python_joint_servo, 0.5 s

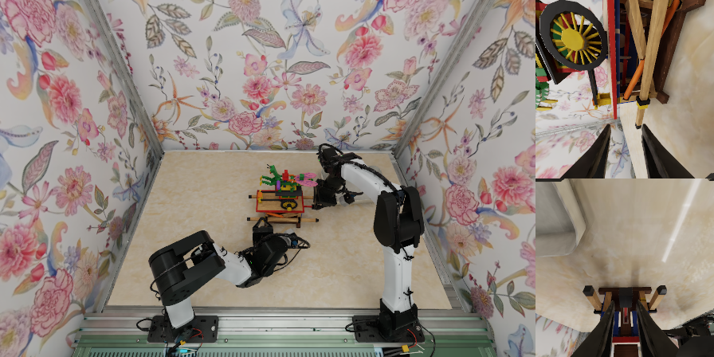R joints 18 123 103 -65 -15 109, 402 -131 74, 0 27 -96, -100 1 0, 26. L joints -58 101 33 38 -56 62, 309 72 88, 96 3 -28, -28 -3 -96, 39. Camera -137 60 876, 64 -1 -77, 0 -100 1
right.servo_j([0.313, 2.152, 1.798, -1.127, -0.260, 1.905])
right.gripper.move(0.026)
left.servo_j([-1.014, 1.764, 0.569, 0.655, -0.979, 1.088])
left.gripper.move(0.039)

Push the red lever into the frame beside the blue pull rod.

right.servo_j([0.314, 2.148, 1.838, -1.169, -0.260, 1.906])
left.gripper.move(0.040)
